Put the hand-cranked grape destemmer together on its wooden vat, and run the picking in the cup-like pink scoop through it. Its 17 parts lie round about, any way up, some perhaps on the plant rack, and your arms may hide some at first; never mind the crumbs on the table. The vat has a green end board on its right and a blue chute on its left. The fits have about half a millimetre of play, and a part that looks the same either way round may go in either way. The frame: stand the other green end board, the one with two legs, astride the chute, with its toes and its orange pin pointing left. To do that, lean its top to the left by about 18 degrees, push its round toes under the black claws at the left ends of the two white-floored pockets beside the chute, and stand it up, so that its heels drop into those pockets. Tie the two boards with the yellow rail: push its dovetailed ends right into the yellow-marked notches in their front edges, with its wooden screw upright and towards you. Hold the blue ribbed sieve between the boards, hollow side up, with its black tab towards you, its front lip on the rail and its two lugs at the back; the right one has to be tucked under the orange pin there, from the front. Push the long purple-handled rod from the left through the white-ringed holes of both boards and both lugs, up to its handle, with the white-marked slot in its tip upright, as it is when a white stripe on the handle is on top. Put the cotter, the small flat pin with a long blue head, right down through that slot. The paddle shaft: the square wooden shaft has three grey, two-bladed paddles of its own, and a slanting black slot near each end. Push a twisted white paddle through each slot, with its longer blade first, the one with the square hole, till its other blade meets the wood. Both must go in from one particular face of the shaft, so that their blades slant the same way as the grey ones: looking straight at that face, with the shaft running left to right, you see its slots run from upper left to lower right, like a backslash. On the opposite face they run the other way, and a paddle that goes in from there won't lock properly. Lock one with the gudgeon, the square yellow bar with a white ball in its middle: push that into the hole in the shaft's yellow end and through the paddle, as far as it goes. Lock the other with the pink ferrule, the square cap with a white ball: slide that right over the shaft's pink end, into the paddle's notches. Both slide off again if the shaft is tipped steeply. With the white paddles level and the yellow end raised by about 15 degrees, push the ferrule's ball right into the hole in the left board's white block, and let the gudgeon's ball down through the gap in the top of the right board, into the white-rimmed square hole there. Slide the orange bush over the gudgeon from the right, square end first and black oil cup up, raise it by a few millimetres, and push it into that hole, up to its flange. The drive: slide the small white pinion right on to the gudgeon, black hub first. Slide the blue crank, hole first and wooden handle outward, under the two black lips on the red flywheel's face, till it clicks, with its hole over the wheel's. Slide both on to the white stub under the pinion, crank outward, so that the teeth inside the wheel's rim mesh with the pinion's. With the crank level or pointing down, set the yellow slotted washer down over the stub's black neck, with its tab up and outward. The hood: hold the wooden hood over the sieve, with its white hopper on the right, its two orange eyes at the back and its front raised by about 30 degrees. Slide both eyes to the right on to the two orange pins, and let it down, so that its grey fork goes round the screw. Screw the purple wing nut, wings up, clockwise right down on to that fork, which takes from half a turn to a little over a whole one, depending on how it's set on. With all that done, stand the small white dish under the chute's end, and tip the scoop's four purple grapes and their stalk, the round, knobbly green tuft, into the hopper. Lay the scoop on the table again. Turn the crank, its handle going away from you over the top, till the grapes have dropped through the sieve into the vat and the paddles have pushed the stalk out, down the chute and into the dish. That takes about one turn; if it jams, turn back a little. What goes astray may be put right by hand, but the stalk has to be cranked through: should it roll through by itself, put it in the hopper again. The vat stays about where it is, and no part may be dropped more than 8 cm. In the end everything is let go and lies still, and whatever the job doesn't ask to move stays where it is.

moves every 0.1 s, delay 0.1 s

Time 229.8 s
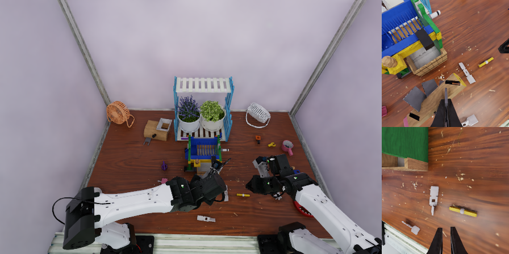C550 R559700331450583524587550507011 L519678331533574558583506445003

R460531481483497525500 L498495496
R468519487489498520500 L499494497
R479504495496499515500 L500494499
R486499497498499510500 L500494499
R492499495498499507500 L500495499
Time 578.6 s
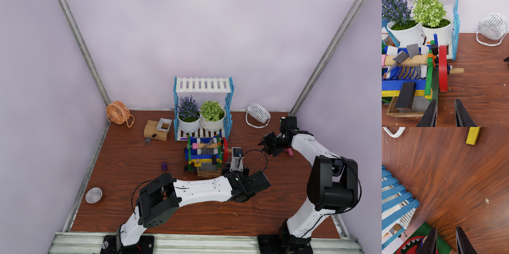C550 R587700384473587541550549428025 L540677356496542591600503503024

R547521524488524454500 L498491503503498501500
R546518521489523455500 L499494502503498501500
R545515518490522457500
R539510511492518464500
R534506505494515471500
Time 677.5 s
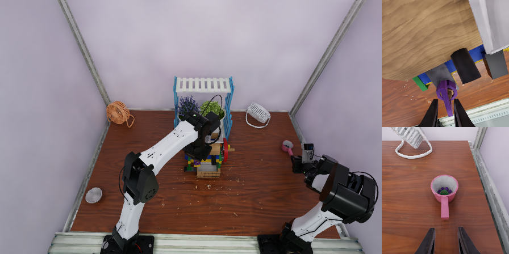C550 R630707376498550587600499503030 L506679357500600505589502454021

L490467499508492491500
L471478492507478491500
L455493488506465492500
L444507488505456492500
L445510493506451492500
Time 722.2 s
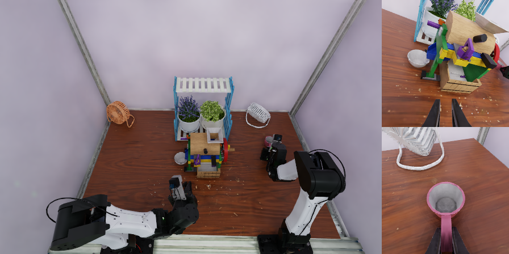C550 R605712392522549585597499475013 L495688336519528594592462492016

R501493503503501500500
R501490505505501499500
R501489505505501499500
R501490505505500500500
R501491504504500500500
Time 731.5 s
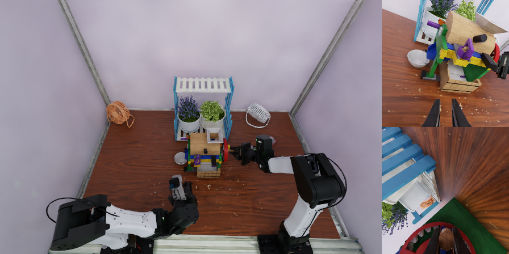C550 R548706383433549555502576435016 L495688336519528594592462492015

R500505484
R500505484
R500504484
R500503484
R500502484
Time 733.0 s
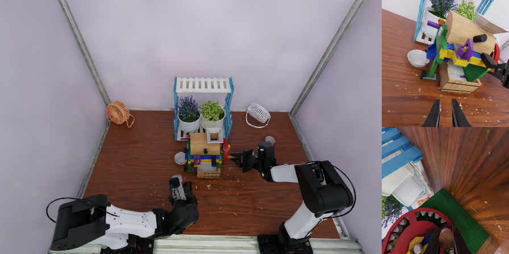C550 R548707373433550555503576435016 L495688336519528594592462492015

R499493486
R499493487
R499492487
R499492488
R499492489
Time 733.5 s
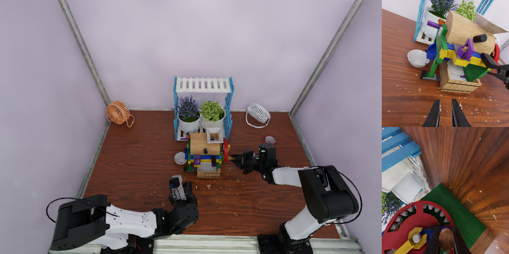C550 R548705371433550555503575434016 L495688336519528594592462492015

R499491489
R499490490
R499490490
R499489491
R500489492
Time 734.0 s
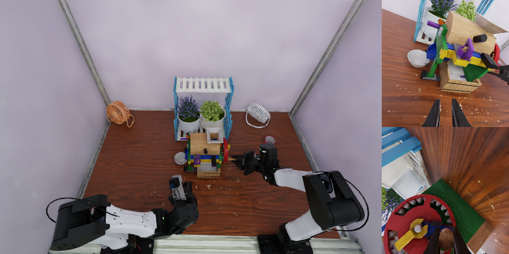C550 R548703369433551554503575434016 L495688336519528594592462492015

R500489492
R500488493
R499488494
R499488495
R499488496
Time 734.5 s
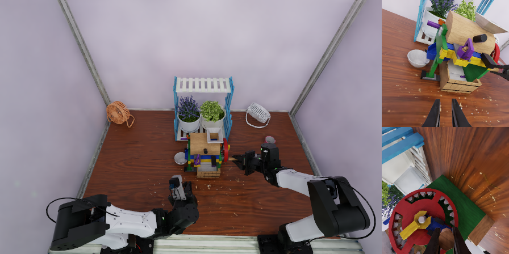C550 R548700367433550554503575434016 L495688336519528594592462492015

R499487496
R499487497
R500487498
R501487500
R501487500500501500500
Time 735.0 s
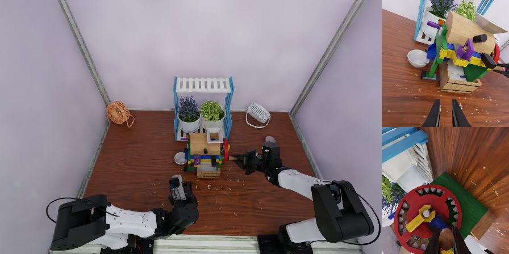C550 R548697366433550554503575434016 L495688336519528594592462492015

R501485501
R501483502
R501484503
R500483504
R500482505
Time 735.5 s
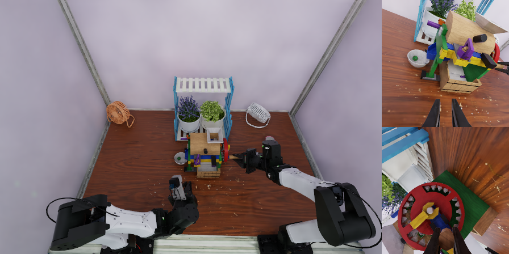C550 R548695366433552553503573432016 L495688336519528594592462492015

R500481505503501501500
R500480507504501501500
R500479508505501501500
R500480509505501501500
R500479511505501501500
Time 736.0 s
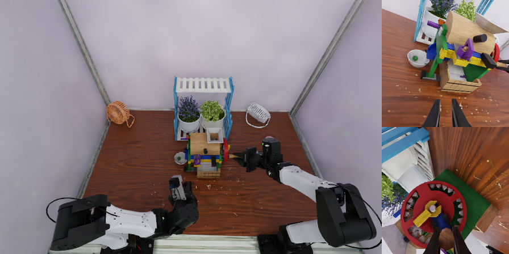C550 R548693367433553552504572431016 L495688336519528594592462492015

R500478513506501501500
R500477514506501501500
R501479514506501501500
R500500500500500500500
R500500500500500500500
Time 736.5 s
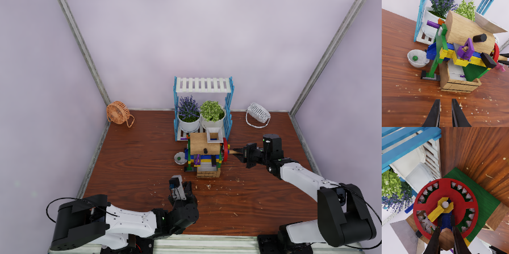C550 R548689370433551554503574433016 L496688336519528594592462492015

R500503498
R501503498
R500502498
R500502498
R501500500
R502498502501500501500
R502496503
R501495506
R501494508
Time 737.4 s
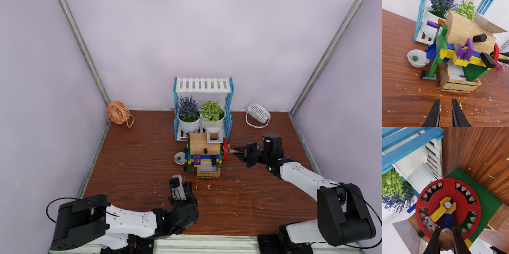C550 R548688371433551554503574433016 L496688336519528594592462492015

R501494508
R501495508
R501497507
R501497506
R501498506
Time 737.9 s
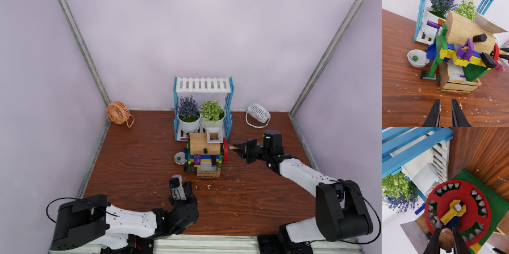C550 R548686374433550555502575434016 L496688336519528594592462492015

R501499506
R501499506
R501500506
R501500506
R501500505
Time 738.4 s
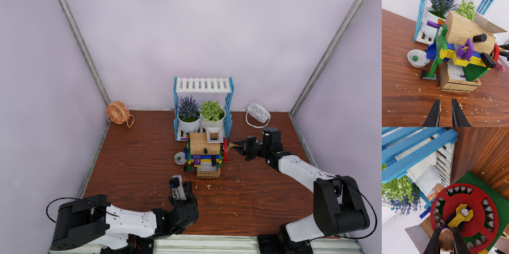C550 R548685377433550555502575434016 L496688336519528594592462492015

R501501505
R501501506
R501502505
R501502506
R501503506
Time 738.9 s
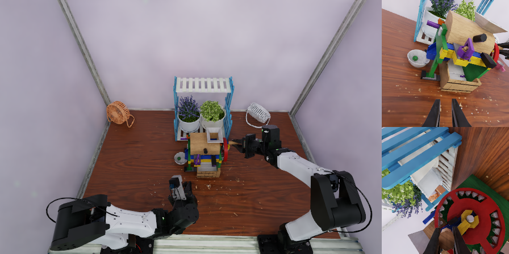C550 R548686380433550555501575434016 L496688336519528594592462492015

R501503506
R501503506
R501504506
R501504505
R501505505
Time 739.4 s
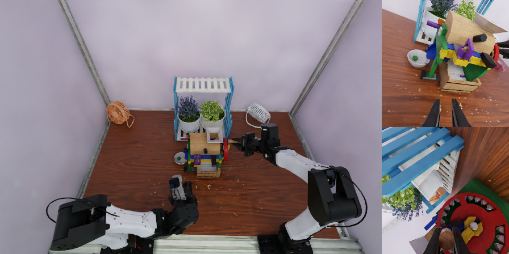C550 R548687383433550555501575434016 L496688336519528594592462492015

R500505505
R500505505
R501506505
R501506505
R500506504
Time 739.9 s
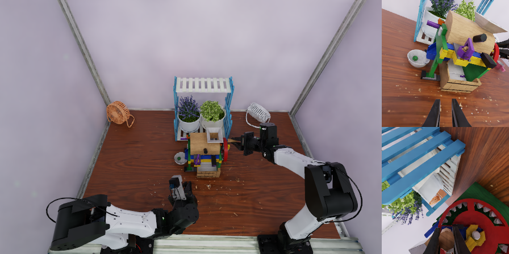C550 R548689385433550555501575434016 L496688336519528594592462492015

R500506504
R500507503
R500506503
R500507503
R500508503
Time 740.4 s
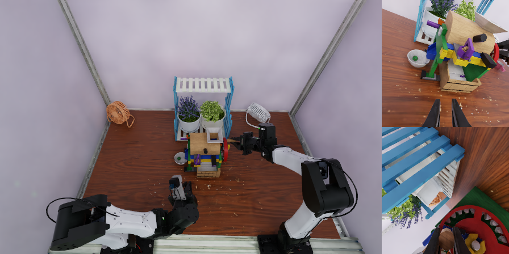C550 R548691387433550555501575433016 L496688336519528594592462492015

R500507502
R501507502
R501507501
R501507501
R501508500
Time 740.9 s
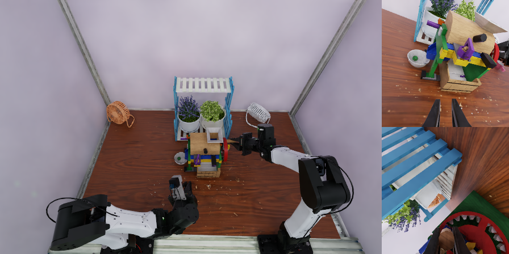C550 R548694388433551555501574433016 L496688336519528594592462492015

R501509500
R501509499
R501510499
R501510498
R501510498
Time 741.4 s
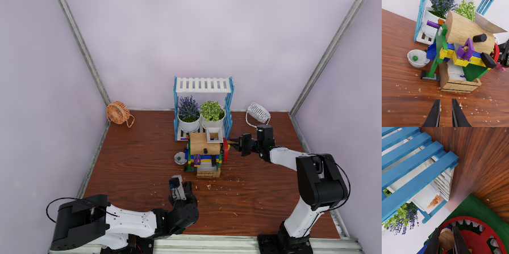C550 R548697389433551554502574433016 L496688336519528594592462492015

R500510497
R499511496
R498511495
R499512494
R501513494
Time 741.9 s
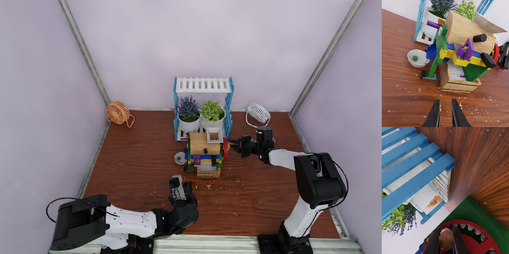C550 R548699388433550555502575434016 L496688336519528594592462492015

R501513494
R501514492
R501515491
R500514491
R500514490
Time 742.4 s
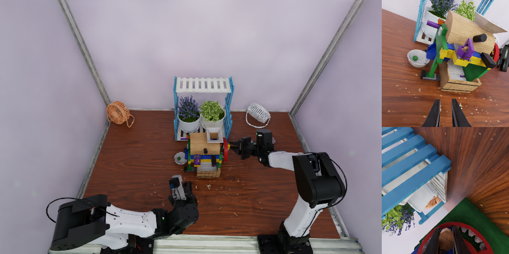C550 R548701388433549555502576435016 L496688336519528594592462492015

R500514489
R500513489
R500514488
R500513487
R500512487
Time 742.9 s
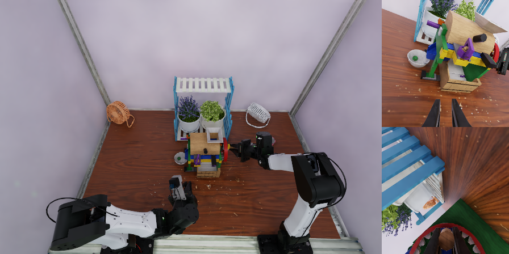C550 R548704386433549556502576435016 L496688336519528594592462492015

R500511486
R500510486
R500508487
R500507487
R500507486
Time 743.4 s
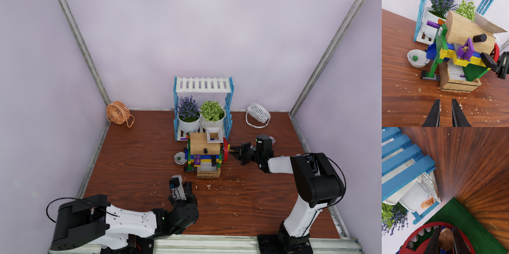C550 R548706383433549555502576435016 L496688336519528594592462492015

R501507485
R501506484
R501505484
R501504485
R500504487
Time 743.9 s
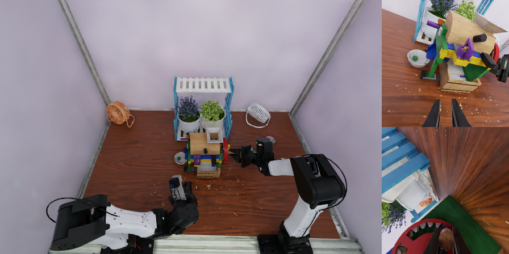C550 R548707380432549555502576435016 L496688336519528594592462492015

R500503490
R500502492
R500502492
R500502492
R500502492
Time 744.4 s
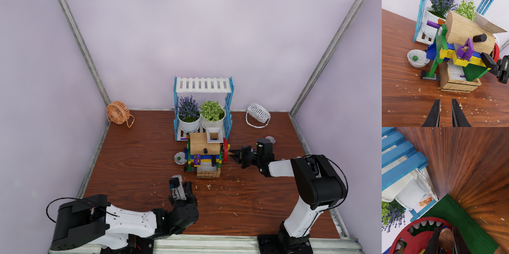C550 R548707379432549555502576435016 L496688336519528594592462492015

R500502493
R500502495
R500502497
R500502498
R500502498
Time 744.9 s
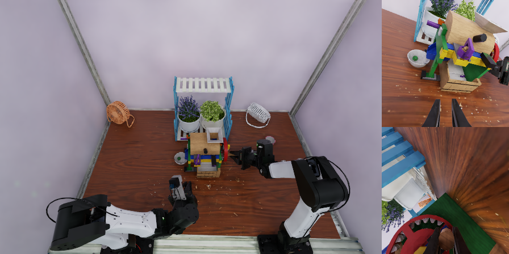C550 R548707378433549555502575434016 L496688336519528594592462492015

R500502498
R500502498
R500502499
R500502499
R500502499
R500502499
R500502499
R500502499
R500502499
R500502499
R500502499
R500502499
hold
R500502499
R500502499500500500525
R500502499500500500525
R500500501501500500515
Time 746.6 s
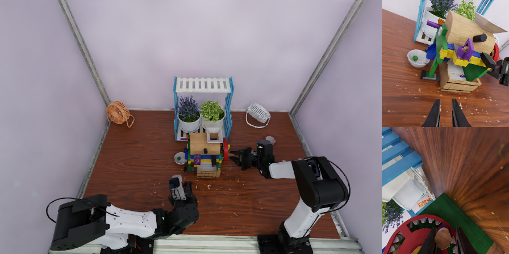C550 R548709376433551554502574433033 L496688336519528594592462492015

R499494506503500500500
R499493507503500500500
R499493506503500500500
R499493506503500500500
R499494506503500500500
R500495505
R500496504
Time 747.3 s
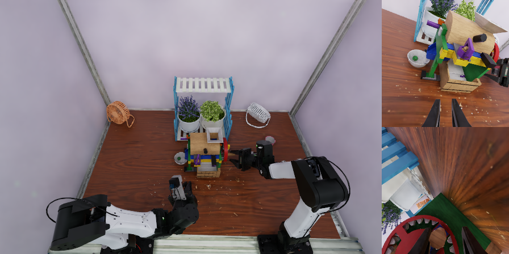C550 R548709376433551554502574432040 L496688336519528594592462492015

R500497502
R500498502
hold
hold
hold
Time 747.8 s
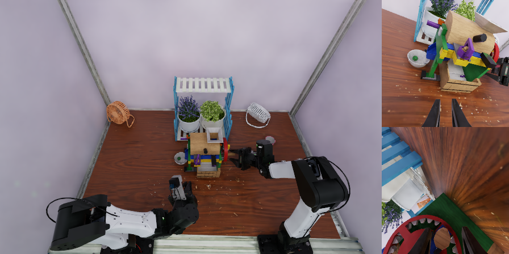C550 R548708377433551555502575433040 L496688336519528594592462492015

hold
R504498499
R508497497
R513492492
R518487486
R524476478
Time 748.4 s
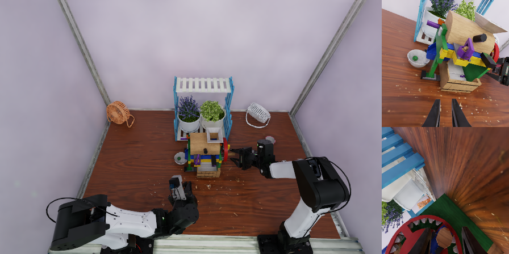C550 R550707377434550556502576435040 L496688336519528594592462492015

R526471469
R525472465496498501500
R523476463494497501500
R516489466492497501500
R510498471491496501500
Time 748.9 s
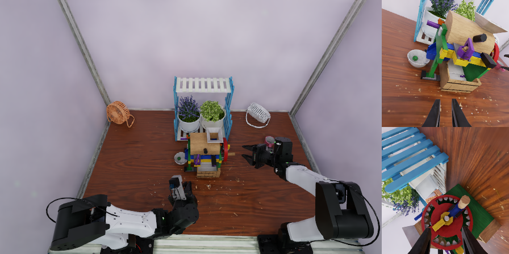C550 R561691372436547560501580440040 L496688336519528594592462492015

R503503478492496502500
R500504484493497502500
R499500489496498502500
R499498492498498502500
R499496494499498502500
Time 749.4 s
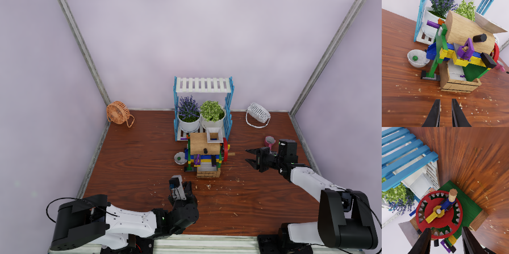C550 R563692367435551556503575434040 L496688336519528594592462492015

R499496494499499502500
R500496495
R500498497
hold
R500502499
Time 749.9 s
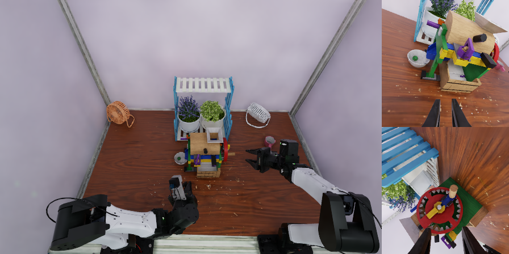C550 R562691366433550555503576435040 L496688336519528594592462492015

hold
hold
hold
hold
hold
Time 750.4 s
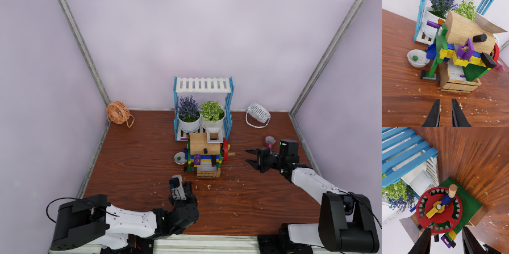C550 R562691366433550555503575434040 L496688336519528594592462492015

hold
hold
hold
hold
hold
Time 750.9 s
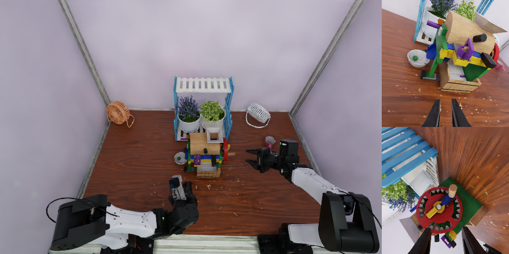C550 R562691366433550555502575434040 L496688336519528594592462492015

hold
hold
hold
hold
hold
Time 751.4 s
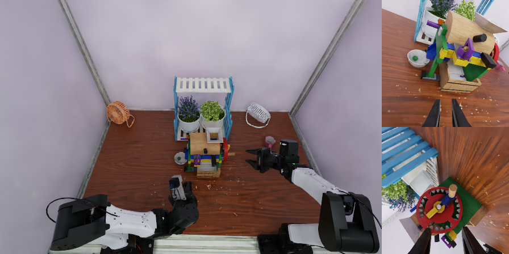C550 R562691366433550555502575434040 L496688336519528594592461492015

done
